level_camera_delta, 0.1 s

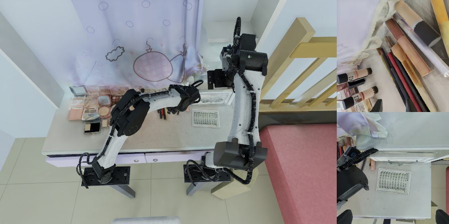R 215 534 461, -3 88 48, 100 0 5, 94. L -9 772 537, -40 70 59, 62 68 -39, 26. Camera 835, 1 85 52, 100 -1 0

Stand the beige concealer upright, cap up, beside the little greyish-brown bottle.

R500500500 L523486508524483473499
